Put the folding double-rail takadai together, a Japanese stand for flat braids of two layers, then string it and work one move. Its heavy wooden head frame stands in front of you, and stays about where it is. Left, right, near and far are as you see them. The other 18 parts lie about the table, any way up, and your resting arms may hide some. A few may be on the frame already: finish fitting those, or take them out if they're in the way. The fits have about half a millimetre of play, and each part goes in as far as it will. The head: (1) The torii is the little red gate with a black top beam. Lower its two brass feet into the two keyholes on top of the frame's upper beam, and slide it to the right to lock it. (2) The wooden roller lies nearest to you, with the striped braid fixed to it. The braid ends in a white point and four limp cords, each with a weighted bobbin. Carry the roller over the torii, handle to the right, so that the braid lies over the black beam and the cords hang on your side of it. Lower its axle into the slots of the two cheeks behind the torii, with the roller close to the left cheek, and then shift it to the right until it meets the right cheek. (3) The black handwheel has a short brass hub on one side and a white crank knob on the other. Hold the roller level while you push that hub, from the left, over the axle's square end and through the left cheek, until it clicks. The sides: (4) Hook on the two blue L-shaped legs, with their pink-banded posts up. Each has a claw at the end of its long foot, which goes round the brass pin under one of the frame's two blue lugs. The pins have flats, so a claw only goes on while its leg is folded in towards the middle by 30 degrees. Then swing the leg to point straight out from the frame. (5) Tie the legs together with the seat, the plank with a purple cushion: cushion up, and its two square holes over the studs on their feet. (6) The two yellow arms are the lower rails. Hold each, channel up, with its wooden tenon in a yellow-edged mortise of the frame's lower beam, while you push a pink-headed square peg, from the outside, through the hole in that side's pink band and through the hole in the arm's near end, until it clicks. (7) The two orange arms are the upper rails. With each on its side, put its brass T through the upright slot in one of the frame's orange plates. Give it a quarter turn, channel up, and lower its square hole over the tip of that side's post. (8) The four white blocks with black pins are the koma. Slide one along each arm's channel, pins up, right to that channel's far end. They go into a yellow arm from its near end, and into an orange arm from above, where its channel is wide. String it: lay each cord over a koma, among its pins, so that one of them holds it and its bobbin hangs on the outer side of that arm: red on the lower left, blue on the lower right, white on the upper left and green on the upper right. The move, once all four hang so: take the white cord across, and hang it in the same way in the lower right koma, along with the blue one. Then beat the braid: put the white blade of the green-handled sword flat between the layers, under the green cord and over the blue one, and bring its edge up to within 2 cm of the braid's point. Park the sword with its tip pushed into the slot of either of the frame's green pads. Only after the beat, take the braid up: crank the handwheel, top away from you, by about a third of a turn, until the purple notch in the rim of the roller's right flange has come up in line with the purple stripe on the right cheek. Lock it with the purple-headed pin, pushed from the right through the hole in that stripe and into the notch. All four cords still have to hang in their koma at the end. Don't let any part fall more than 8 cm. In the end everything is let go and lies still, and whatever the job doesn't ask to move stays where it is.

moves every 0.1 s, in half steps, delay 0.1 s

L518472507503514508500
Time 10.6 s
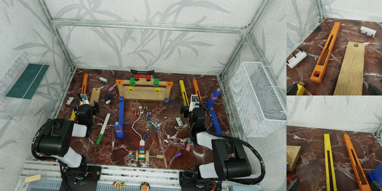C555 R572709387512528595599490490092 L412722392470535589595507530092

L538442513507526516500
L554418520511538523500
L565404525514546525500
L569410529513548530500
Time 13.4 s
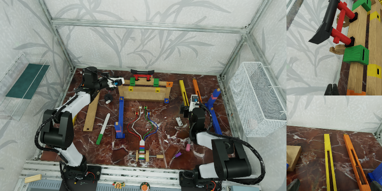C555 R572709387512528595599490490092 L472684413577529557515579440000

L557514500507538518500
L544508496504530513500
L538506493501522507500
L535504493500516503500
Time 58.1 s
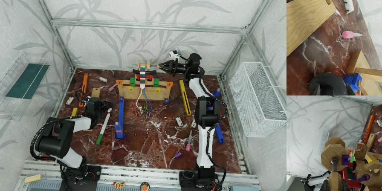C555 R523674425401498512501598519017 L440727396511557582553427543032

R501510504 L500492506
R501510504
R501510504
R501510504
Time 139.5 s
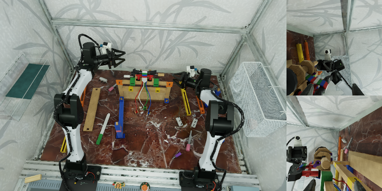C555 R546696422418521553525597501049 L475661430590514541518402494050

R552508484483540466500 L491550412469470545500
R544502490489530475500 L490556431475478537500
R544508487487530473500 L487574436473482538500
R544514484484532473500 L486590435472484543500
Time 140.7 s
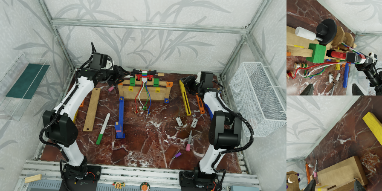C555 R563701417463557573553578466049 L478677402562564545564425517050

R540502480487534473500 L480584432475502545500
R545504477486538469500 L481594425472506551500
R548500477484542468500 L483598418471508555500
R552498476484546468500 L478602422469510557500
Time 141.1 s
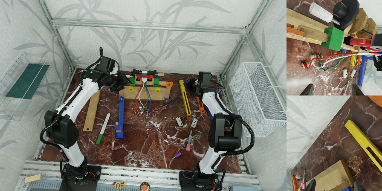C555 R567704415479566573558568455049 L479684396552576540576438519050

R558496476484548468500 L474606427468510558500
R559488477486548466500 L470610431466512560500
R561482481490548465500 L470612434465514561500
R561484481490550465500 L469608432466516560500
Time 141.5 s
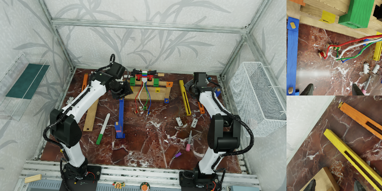C555 R574706411508574567558551437049 L480697385533591527591462517050

R561492479487550465500 L466604429466518557500
R559498477486548466500 L459604428468518552500
R559508477484548468500 L453606428466516548500
R548514477484540473500 L450598434469512543500
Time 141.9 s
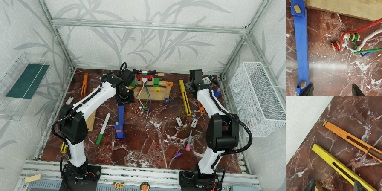C555 R580704409529574561553540425049 L481706379519597518597479511050

R547514476486540472500 L442602431470510535500
R548510474486542469500 L433602431470508530500
R541506479490534476500 L440582441476504524500
R542506477489536475500 L443554455483502517500
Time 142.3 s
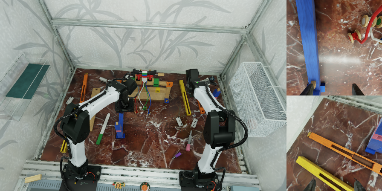C555 R586706407549573548544527414049 L475721371506600505600494506050

R545508472487538470500 L445536468489502511500
R548506474486542466500 L442530468489500511500
R548510469484542465500 L443522469489500511500
R548508466483542466500 L456516470489500511500
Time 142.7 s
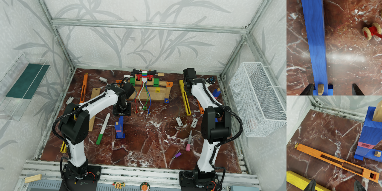C555 R592708405563569536533518407049 L472725370505600505600494505050

R547504462483540466500 L460516469489500511500
R535498467489532472500 L463514469489498511500
R534498466487528473500 L465514468487498510500
R531498466489526475500 L465512468487498510500
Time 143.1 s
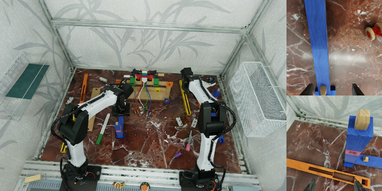C555 R596709403574564522521510403049 L471725370506600505600494504050

R531498472489524475500 L466512469486498511500
R530500470487524473500 L465512468486498511500
R532500470487524473500 L466512466486496511500
R527498473489518477500 L466512466486496511500
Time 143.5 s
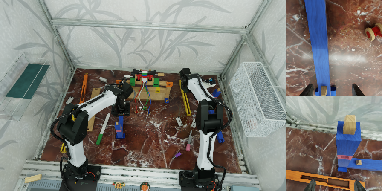C555 R598710402580559513512506401049 L471725370506600506600494503050

R524496473489516480500 L466512466486496511500
R523494474490514482500 L467512468486496511500
R521492479491512483500 L467512468486496511500
R520496480491510483500 L466512466486496511500
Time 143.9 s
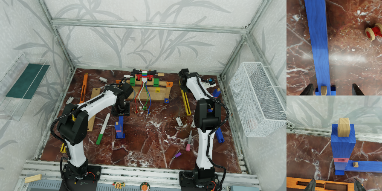C555 R599710401582556509508504400049 L471725370506600506600494503050

R517496480490506484500 L465512468486496511500
R515496484491506486500 L467512468486496511500
R515496484493504487500 L467512468486496511500
R514496486493504487500 L466512466486496511500
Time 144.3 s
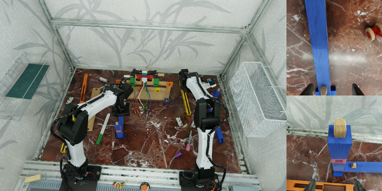C555 R600710400583556508507503400049 L471725370506600506600494503050

R514496486493504487500 L467512468486496511500
R514496486493504487500 L467512468486496511500
R514496486493504487500 L466512466486496511500
R514496486493504487500 L466512466486496511500
R514496486493504487500 L466512466486496511500
R513498487494504489500 L467512468486496511500
R510500490494504492500 L466512466486496511500
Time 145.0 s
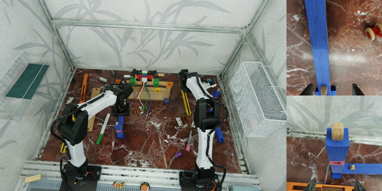C555 R601709399585553506506502400049 L471725370506600505600494503050

R507502493496502496500 L469510469487496510500
R506500497 L470510470487498510500
R504498499 L472508472489498511500
R504498499 L473508473489498511500
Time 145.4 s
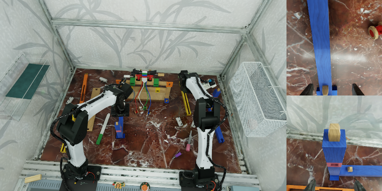C555 R601709399586551505505500400049 L470725369505600505600495504050

R504500499 L473508473489498511500
R504500499 L473508473487498510500
R504500499 L473508473487498510500
R504500499 L473508473487498510500
R504500499 L474508475489498509500
L474508475489498509500
L479508476490498510500
L480506477492498509500
L482506479492498509500
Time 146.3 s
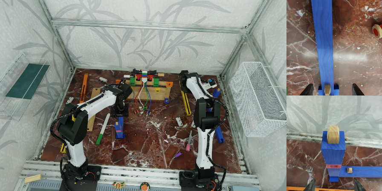C555 R602709398586551504505500400049 L469726369504600503600496504050

L482506479493498507500
L483506480493498507500
L483506480493498507500
L484506482493498507500
L484506482493498507500
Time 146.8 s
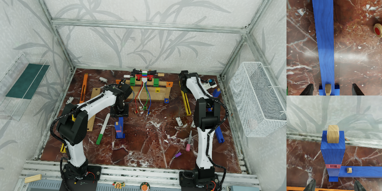C555 R602709398586551504505500400049 L469726368503600503600497504050

L484506482493498507500
L484506482493498507500
L484506482493498507500
L486506483493500507500
L489504486496500504500
L494500492
L496500496
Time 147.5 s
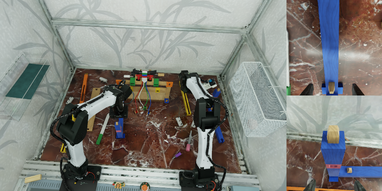C555 R602709398586551504505500400049 L467727366501600500600499504050

hold
hold
L497522497
L497542497
L499548499
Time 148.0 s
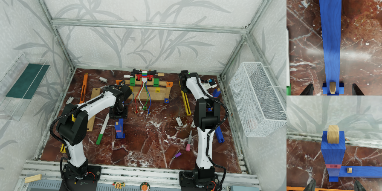C555 R602709398586551504505500400049 L466729365500600499600500504050

L504546507
L509542514506498497500
L507542513
L504542510
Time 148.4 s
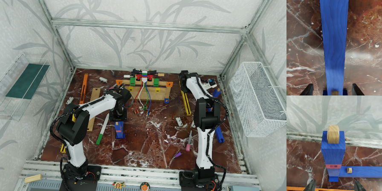C555 R602709398586551504505500400049 L466734364501600501600499504050

L506534508
L504534507
L504536507
L503538506
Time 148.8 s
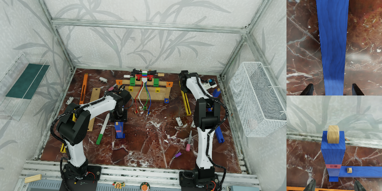C555 R602709398586551504505500400049 L466736365502600502600498504050

L501540504
L503536503
L503530503
L503524503
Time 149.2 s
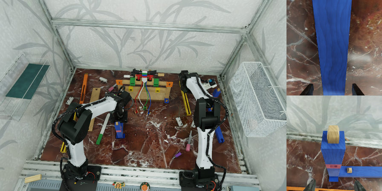C555 R602709398586551504505500400049 L466738365501600502600498504050

L503522503
L501522501
L501522501
L500522500
L500522500
L500522500
L500522500
L500522500
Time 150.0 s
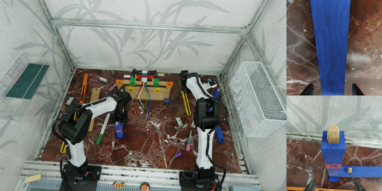C555 R602709398586551504505500400049 L466739366502600502600498504050

L500518500
L500510500
hold
hold
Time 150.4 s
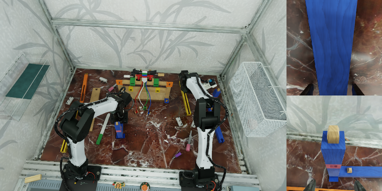C555 R602709398586551504505500400049 L466741365501600501600499505050

L501500501500500500460
L501500501500500500460
L501500501500500500467
L500500500500500500474
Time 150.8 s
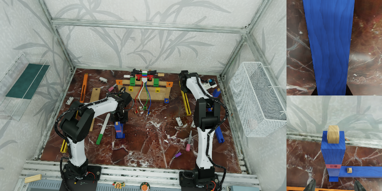C555 R602709398586551504505500400049 L466741365501600501600499505027

L500500500500500500474
L500500500500500500474
L496498501497506500490
L492498503496510501490
L486498503496514501490
L480498503497518500490
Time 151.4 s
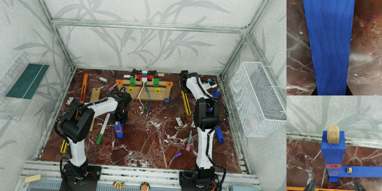C555 R602709398586551504505500400049 L466741365500600501600500503027

L482500504497516500490
L486500503499512499490
L490500504500510500490
L493500504500508500490
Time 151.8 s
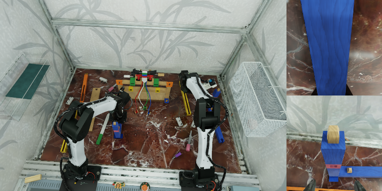C555 R602709398586551504505500400049 L464741365501600499600499499027

L493500504500506500490
L493500504500506500490
L493500504500506500490
L493500504500506500490
L493500504500506500490
L490500504500506500490
L487500504500506500490
L487500504500506500490
L487500504
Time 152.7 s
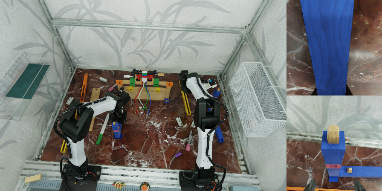C555 R602709398586551504505500400049 L464741365501600499600499498027

L489500503
L490500504
L490500504
L490500504
L490500504
L490500504
L487500504
L484500504
L487500504
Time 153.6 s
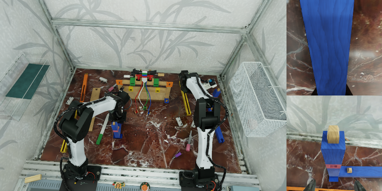C555 R602709398586551504505500400049 L464741365501600499600499498027

L487500504
L487500504
L487500504
L487500504
L487500504
L487500504
L487500504
R506502500 L487500504
R513506501 L487500504
R517510503 L487500504
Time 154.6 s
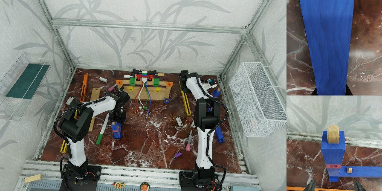C555 R602709399586551504505500400049 L464741365501600498600499497027

R521514501 L487500504
R523516500 L487500504
R523514500500500497500 L487500504
R521512501 L487500504
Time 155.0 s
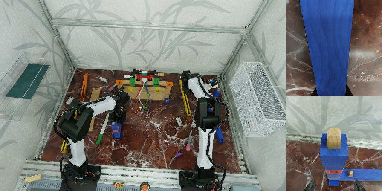C555 R605711399586551503505499400049 L464741365501600498600499497027

R521508501 L487500504
R523508503 L487500504
R523506503 L487500504
R523504503 L487500504
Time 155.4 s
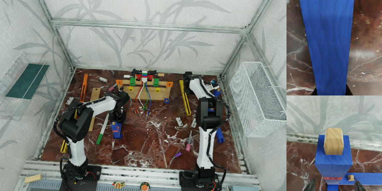C555 R608714399586551503504498400049 L464741365501600498600499497027

R523502503 L487500504
R521500501 L487500504
R521500501 L487500504
R517498500 L487500504
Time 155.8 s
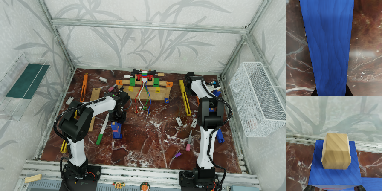C555 R610716399586551503505498400049 L464741365501600498600499497027

R517494503 L487500504
R517494503 L487500504
R516492501 L487500504
R511492500 L487500504
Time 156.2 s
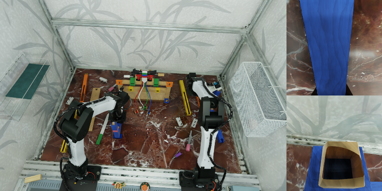C555 R613718399586551503505497400049 L464741365501600498600499497027

R507488499 L487500504
R504486499 L487500504
R504486499 L487500504
R504486499 L487500504
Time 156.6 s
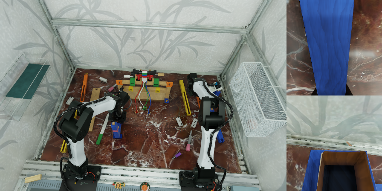C555 R613718399586551503505497400049 L464741365501600498600499497027

R504484499 L487500504
R504484499 L487500504
R504484499 L487500504
R504486499 L487500504
R504484499 L487500504
R504484499 L487500504
R504484499 L487500504
R504484499 L487500504
R504484499 L487500504
R503486497 L487500504
R503484497 L487500504
R503484500 L487500504
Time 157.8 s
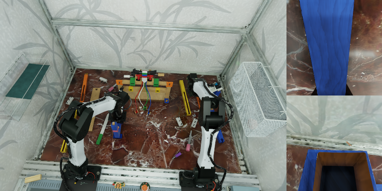C555 R614718399586551503505497400049 L464741365501600498600499497027

R501484501 L487500504
R500486500 L487500504
R500488500 L487500504
R500488500 L487500504
R500488500 L487500504
R500488500 L487500504
R500488500 L487500504
R500488500 L487500504
R500488500 L487500504
R500488500 L487500504
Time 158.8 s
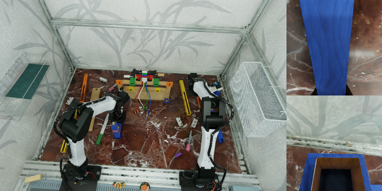C555 R614717399586550503505498400049 L464741365501600498600499497027

R500490500 L487500504
R500496500 L487500504
L487500504
L487500504
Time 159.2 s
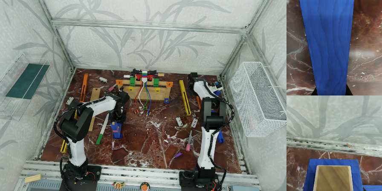C555 R614716399586550504505499400049 L464741365501600498600499497027

L487500504
L487500504
L487500504
L487500504
L487500504
L487500504
L487500504
L487500504
L487500504
R500500500500500500460 L494494500501502499490
R500500500500500500460 L501488496500502497490
R499470499500500500468 L501488496500502497530
R497440497500500500475 L500488497500502497530
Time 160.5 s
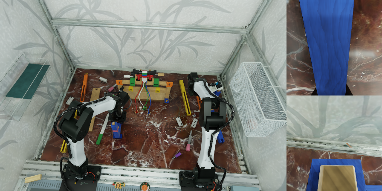C555 R614716399586550504505499400026 L464741365501600498600499497029

R497436497500500500475 L500488497500504497526
R477410480501494499475 L500458497501502499500
R457394458501490499490 L500428500
R432388435499482499490 L480398511503500500523
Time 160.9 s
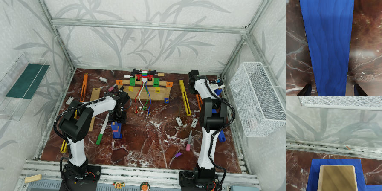C555 R613707398586550505506501400026 L463740365500600497600500497055

R411392425497476497490 L462376524506500500523
R409422430496474496490 L436394530507500501513
R416448440493474493490 L420424527
R426468447491476492490 L415448523500504506500
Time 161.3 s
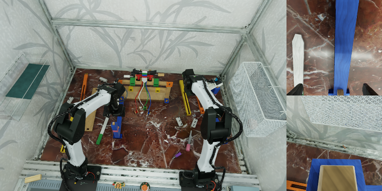C555 R598692387585550519520502402026 L456726371501600501600499501078

R450480465493484493490 L442462516501508504500
R450480468496482490490 L446466526506508503500
R443480466497478489490 L442472533507510501500
R428480459497472489490 L431472544507508501500
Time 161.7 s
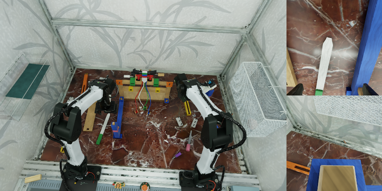C555 R588691382583550526531499405026 L446724374498600499600502502078

R443476472500478489490 L445474538507508501500
R448480476500478489490 L448484538504508499500
R446486475499476487490 L445494538500510497500
R436492468497470486490 L435500546499510496500
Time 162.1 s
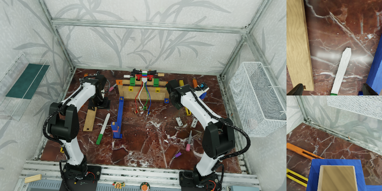C555 R578690377579549537543499410026 L436723380498600502600502502078

R421492469499464487490 L429502548499508496500
R421494472500462486490 L439502547499510496500
R433494479500466486490 L455502540499510496500
R432498480500464486490 L465500533500510494500
